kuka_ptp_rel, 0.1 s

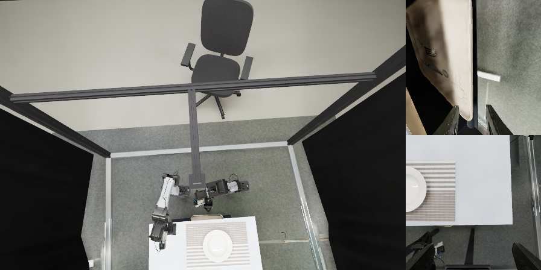R joints -13 77 98 -85 -7 -10, 272 -273 313, 45 2 -89, -1 -100 -3, 92. L joints -81 118 30 9 -42 16, 152 3 -77, 68 -3 -73, -73 3 -69, 33. Camera 144 -39 1758, -32 2 -95, 7 100 0

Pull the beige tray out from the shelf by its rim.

L: PTP_REL {A1 1.71, A2 2.25, A3 0.20, A4 3.58, A5 0.35, A6 2.17}
L: GRIP(32.1)
